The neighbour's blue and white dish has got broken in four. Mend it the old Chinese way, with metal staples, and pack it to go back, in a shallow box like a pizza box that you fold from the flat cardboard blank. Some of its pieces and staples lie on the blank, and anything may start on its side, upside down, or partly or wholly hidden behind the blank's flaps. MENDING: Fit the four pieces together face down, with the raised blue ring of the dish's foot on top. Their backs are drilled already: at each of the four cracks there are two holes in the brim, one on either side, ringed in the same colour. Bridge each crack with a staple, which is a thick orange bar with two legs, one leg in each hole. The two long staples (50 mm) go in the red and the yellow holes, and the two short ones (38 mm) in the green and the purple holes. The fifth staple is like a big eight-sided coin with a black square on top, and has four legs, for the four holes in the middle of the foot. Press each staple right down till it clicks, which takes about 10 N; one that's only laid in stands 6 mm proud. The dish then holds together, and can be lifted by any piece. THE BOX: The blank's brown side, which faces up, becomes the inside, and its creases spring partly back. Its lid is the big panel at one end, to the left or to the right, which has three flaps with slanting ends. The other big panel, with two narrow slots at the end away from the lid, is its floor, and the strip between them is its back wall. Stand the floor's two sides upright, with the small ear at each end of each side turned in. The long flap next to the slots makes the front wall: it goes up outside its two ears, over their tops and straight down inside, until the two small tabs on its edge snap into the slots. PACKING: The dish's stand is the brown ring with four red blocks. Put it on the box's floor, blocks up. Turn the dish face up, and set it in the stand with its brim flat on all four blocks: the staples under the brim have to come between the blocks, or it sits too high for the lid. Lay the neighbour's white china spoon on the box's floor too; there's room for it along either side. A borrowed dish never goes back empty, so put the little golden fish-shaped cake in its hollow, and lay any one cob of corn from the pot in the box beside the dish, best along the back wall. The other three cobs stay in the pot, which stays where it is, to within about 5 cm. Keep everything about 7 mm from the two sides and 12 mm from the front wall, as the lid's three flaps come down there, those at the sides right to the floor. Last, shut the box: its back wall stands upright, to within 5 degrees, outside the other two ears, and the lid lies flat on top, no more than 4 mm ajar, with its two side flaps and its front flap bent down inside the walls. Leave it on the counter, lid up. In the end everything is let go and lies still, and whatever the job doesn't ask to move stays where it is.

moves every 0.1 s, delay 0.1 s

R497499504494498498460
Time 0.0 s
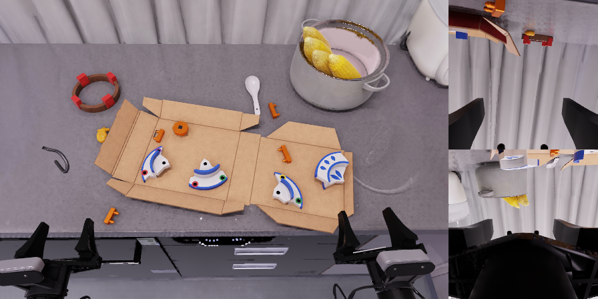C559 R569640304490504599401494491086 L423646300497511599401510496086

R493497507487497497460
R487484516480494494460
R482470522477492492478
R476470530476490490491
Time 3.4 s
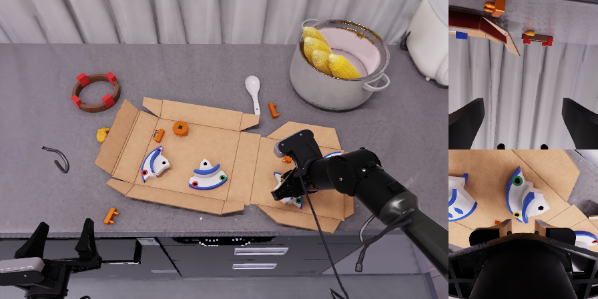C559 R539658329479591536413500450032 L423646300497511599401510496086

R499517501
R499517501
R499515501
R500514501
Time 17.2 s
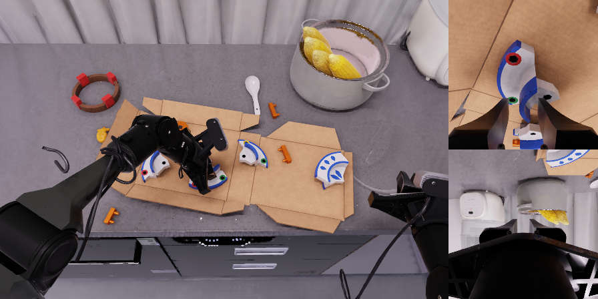C559 R586625315518540590402500519017 L493665338539591513469500595032

L500499500500500500468
L500499500500500500483
L500500500500500500494
L500500500500500500494
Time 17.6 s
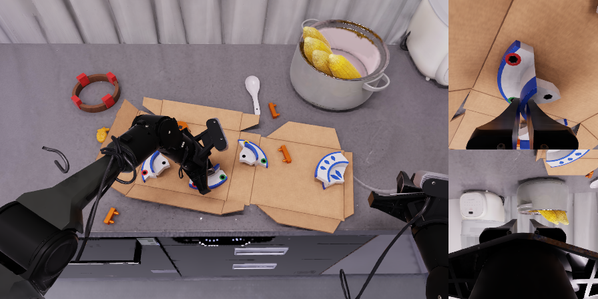C559 R586625315518540590402500519017 L493665338539591513469500595007

L500499500500500500494
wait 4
L500493500
L500486500
L509467506503498498494
L518450513506495497494
L531435517510490494494
L539429518512487491494
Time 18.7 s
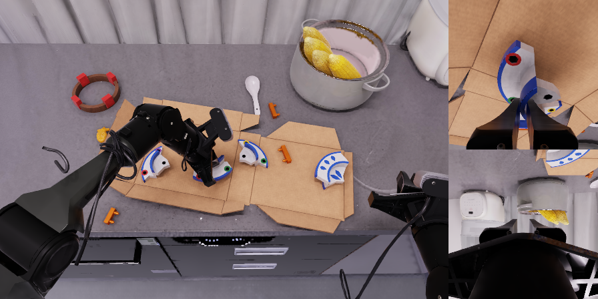C559 R586625315518540590402500519017 L498652342541589519465496594007

L545431514510484489494
L547434511509482487494
L545457501503479489494
L542479492498477492494
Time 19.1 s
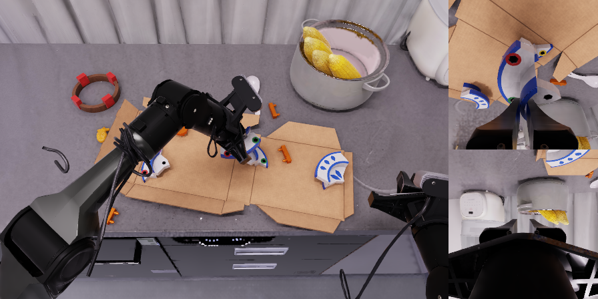C559 R586625315518540590402500519017 L513635345545583532451493587007

L532505485493477497494
L524521482491479500494
L514521484494482502494
L508515488497485502494
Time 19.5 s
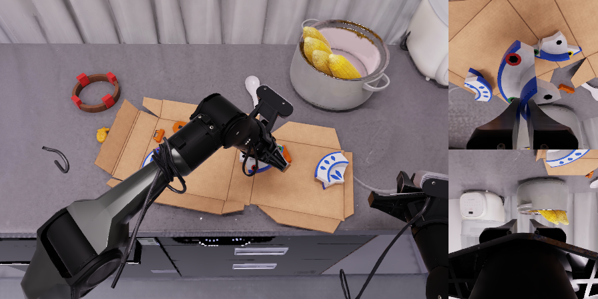C559 R586625315518540590402500519017 L524639337538586533433502574007

L502508493499489502494
L500504497501491501494
L498499501503494501494
L497497504504496501494
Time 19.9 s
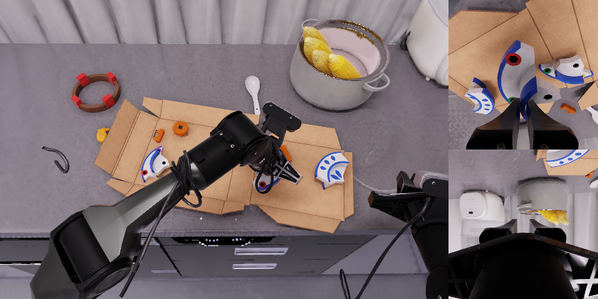C559 R586625315518540590402500519017 L527645332532589531424505565007

L497494506504498500494
L496494507504499500494
L496505508504499501494
L497516508503499502494
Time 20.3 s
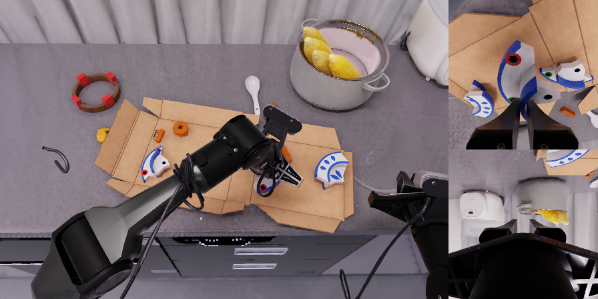C559 R586625315518540590402500519017 L527646331531590531423504564007

L498527509503499502494
L499532510503499502494
L500528510503499502494
L500522510504500502494
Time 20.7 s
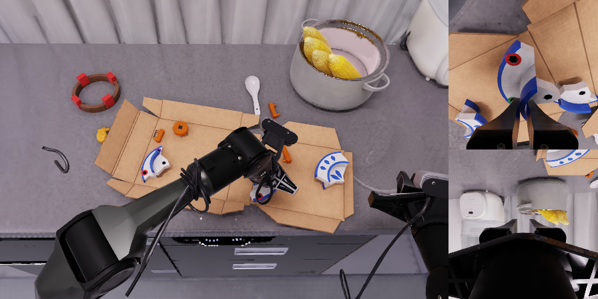C559 R586625315518540590402500519017 L526659331527592527423503563007

L499508511505500500494
L498498512505499499494
L498491511505499499494
L498489511505499499494
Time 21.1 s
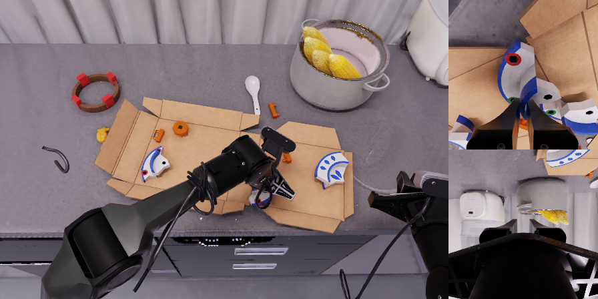C559 R586625315518540590402500519017 L526664331525593527423503563007

L498489510506500499494
L498489511506500499494
L498489511506500499494
L498489509505500499494
L499490506503500499494
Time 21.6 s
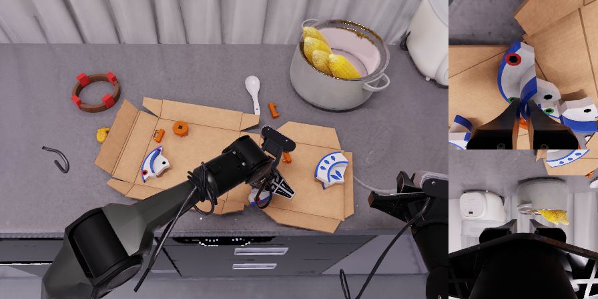C559 R586625315518540590402500519017 L526664332525592529423501564007

L500491504
L500493502
L500495502
L500498501
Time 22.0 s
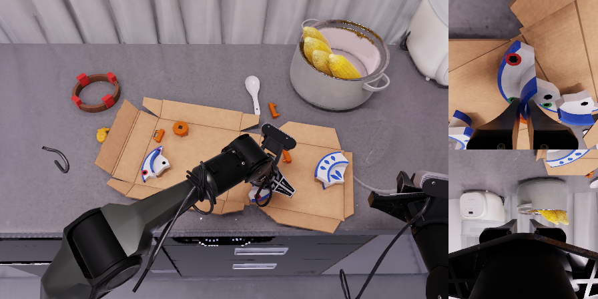C559 R586625315518540590402500519017 L526662333526592530423501564007

hold
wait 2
L498502500
L496504501
L494506502
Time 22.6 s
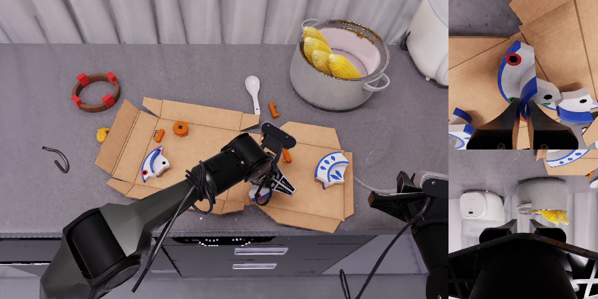C559 R586625315518540590402500519017 L526662334526591531423501563007

L492509502
L490508505
L490507507
L493505506
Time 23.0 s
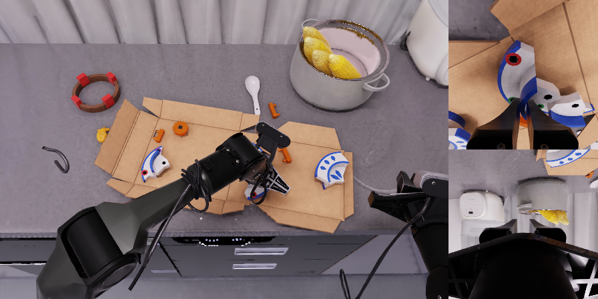C559 R586625315518540590402500519017 L522663336525591532422500563007

L495503506500500499494
L497502505
L497501504
L497502504
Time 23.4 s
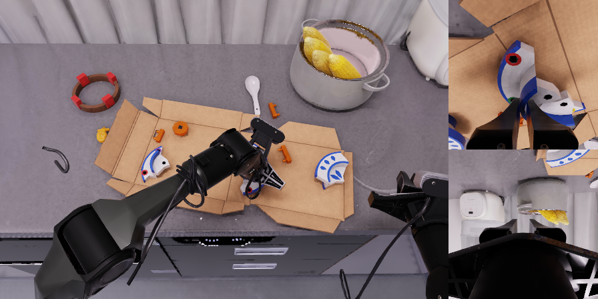C559 R586625315518540590402500519017 L520663338526591532422500563007

L498502505
L499502503
L499503502
L499505501
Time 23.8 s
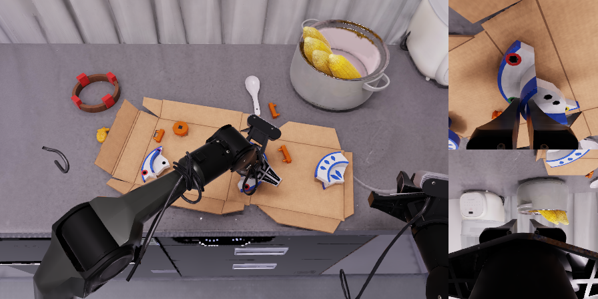C559 R586625315518540590402500519017 L519663340526591532422500563007

L500505500
L501505499
L501505498
L501505498
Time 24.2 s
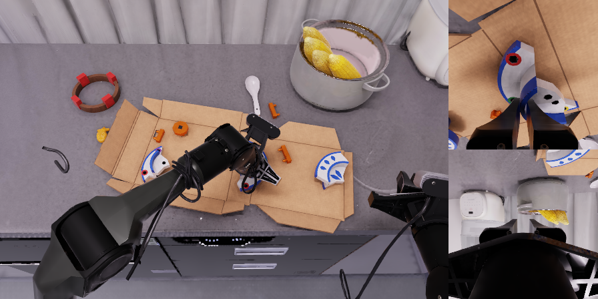C559 R586625315518540590402500519017 L519663340526591532422500563007

L501505498
L501505498
L501505498
L500504499
L500503499
L500502500
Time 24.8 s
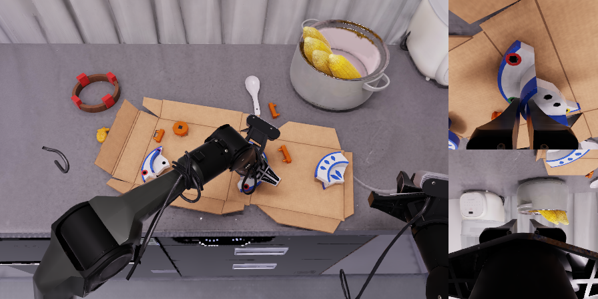C559 R586625315518540590402500519017 L519664340527591532422501563007

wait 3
L502497502499501500494
L504493503499503499494
L502497502498503500494
L499502499497502501494
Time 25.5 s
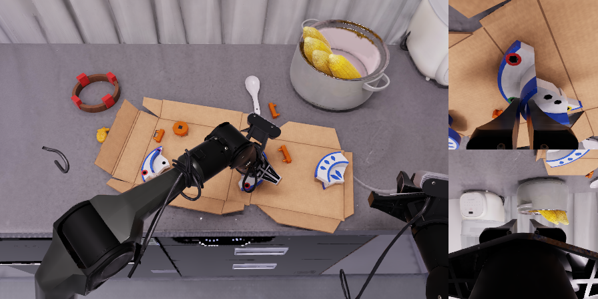C559 R586625315518540590402500519017 L520663341528591531423502564007

L497506497496502502494
L497507496496501502494
L497505497497501502494
L498503498
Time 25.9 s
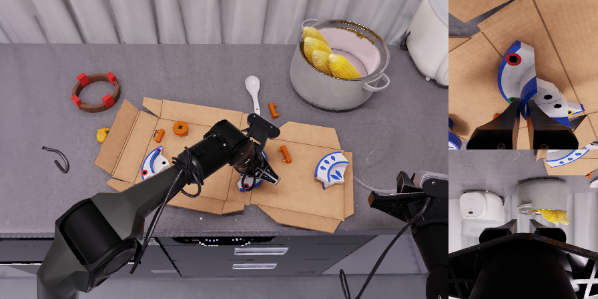C559 R586625315518540590402500519017 L519664341528592528425503566007

L499502498
L499501498
L499501498
L499501498
L499501498
L499501498
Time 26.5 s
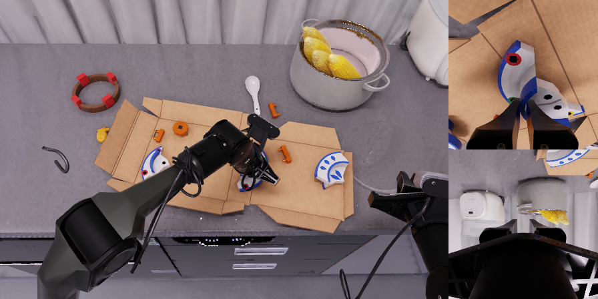C559 R586625315518540590402500519017 L519664341527592527425503566007

L499501498
L499501499
hold
hold
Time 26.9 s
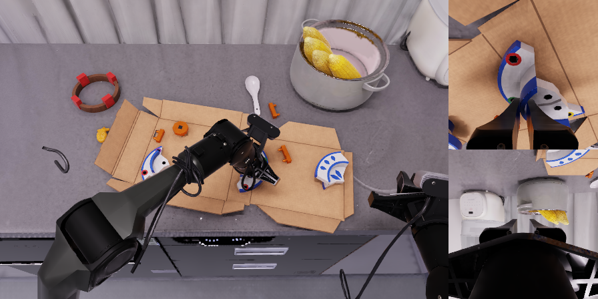C559 R586625315518540590402500519017 L519664340527592527425503566007

R498489510498501506540 L500501499500500500514
R495479520495501513540 L500501499500500500510
R492493530485505522528 L499500499500500500507
R489515535476508528509 L499498499
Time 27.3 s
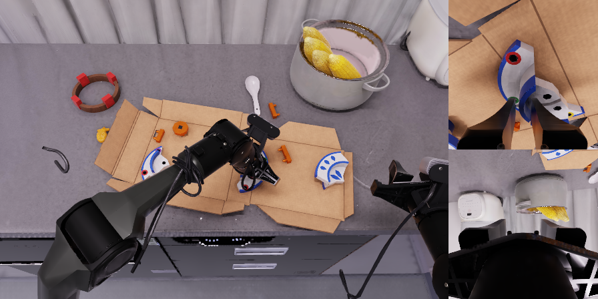C559 R585621319515544589402493520053 L519664340527593527425503566017

R487535536468515530500 L498488498
R487544534465519528500 L496478497
R487548529464524523500 L483465504503497498500
R488551523464526518500 L469455512505493496500
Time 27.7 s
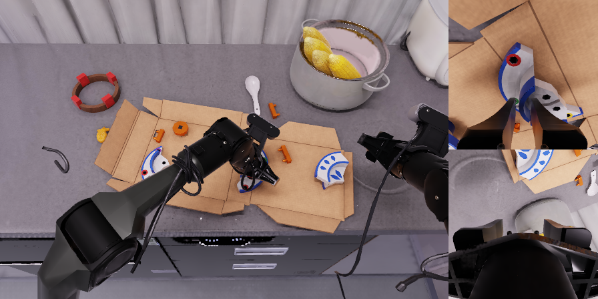C559 R580631333508575566413473541058 L518663339526593525425503566017

R489550513466526511500 L451449519508489494500
R491548504468526506500 L439451521510487493500
R495540494473522501500 L431455518511486493500
R499533487477518498500 L431456516513486493500
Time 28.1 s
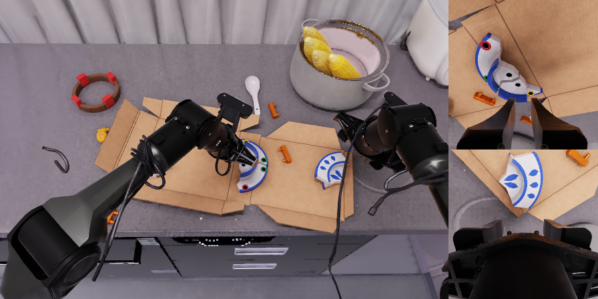C559 R575650343510595530435484574058 L499646344528589536417504555017

R503521480483512496500 L430458512514485493500
R505513476486508496500 L429461508515485494500
R507503476490504496500 L428465502515485494500
R509497478493503496500 L427468498515484495500
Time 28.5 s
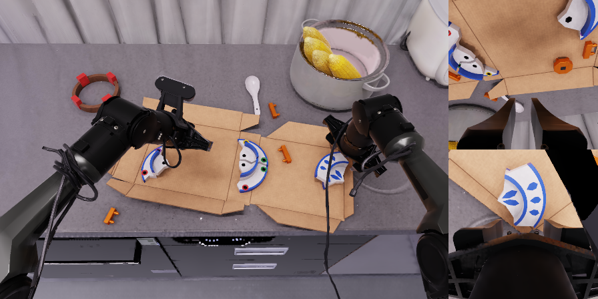C559 R573658343513598518442493581058 L478635346526583549410503542017

R509494479494502496500 L427473492516484495500
R508493480495501496500 L428476488517484496500
R508493479494501497500 L429481482518483497500
R508493479494500497500 L431484479518482498500
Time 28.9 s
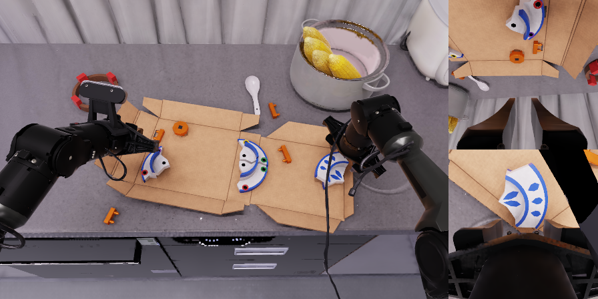C559 R574658342514598517443494582058 L450624338518572567403503523017

R508493479494500497500 L433490473518482499500
R506494482495500497500 L435494470518481500500
R505496486496500498500 L438501465519480501500
R503499490497500499500 L441506462520479502500
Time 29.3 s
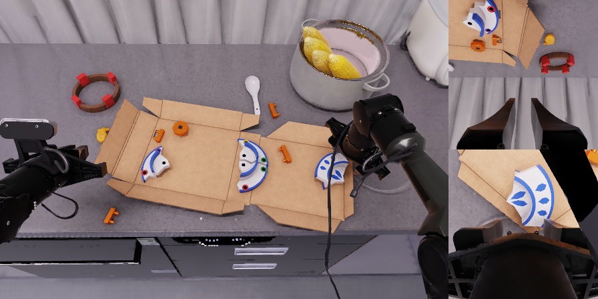C559 R575656340516598514444497583058 L430622325504560580400502504017

R502501494 L452510467518482503500
R501502497 L462510474516484504500
R500502499 L478505490510491503500
L489500503506496502500
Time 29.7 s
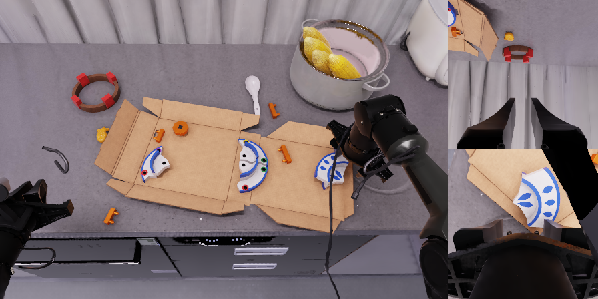C559 R575656338516598512443499582058 L414625310485544588402501483017

L496497511503500502500
L499498513
L499498514
L499498514
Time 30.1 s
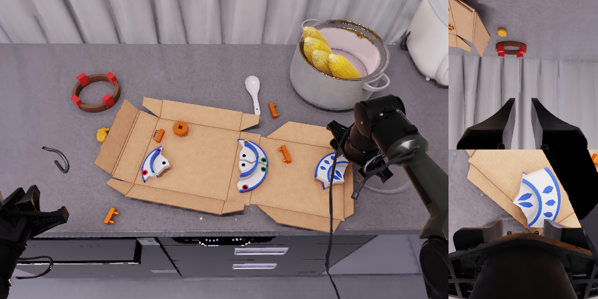C559 R575656338516598512443499582058 L413625308482541589402500480017

L499499512
L500500509
L500500505
L500500502
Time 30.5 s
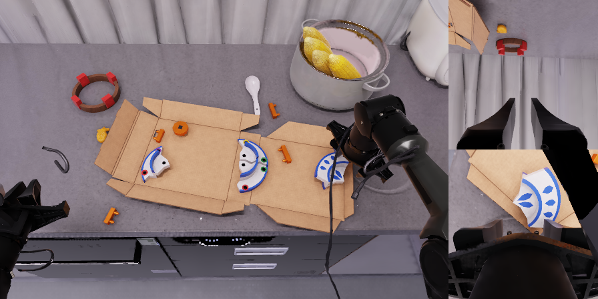C559 R575656338516598512443499582058 L413624311483540590402500481017

L500500501
hold
hold
hold
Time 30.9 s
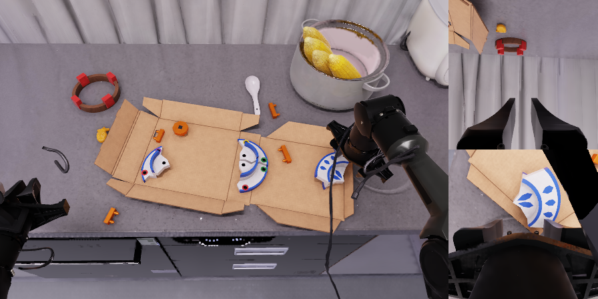C559 R575656338516598512443499582058 L412624311482540590402500481017

hold
R492497510502500500500
R483494520504500500500
R478501522503500500500
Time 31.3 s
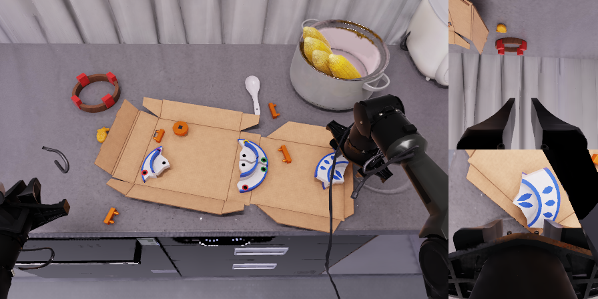C559 R574656339516598512443499582058 L413624311482540590402500481017

R478507518
R482512512500501500500
R489507509
R494505508
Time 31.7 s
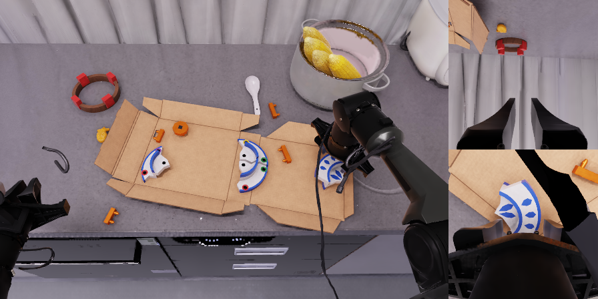C559 R567661342517598511443501582058 L413624312482540590402500481017

R498505507
R499507506502500500500
R499508503
R499508502
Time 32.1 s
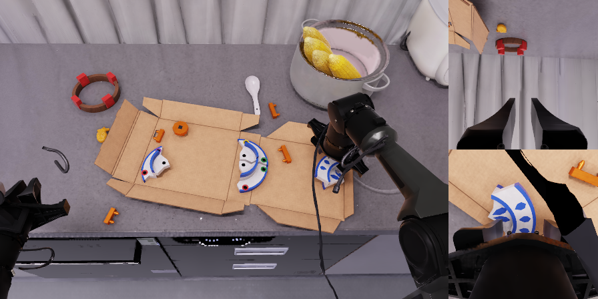C559 R567663344517598512443500582058 L413624312482540590402500481017

R500505502
R500505503
R500505503
R501504502
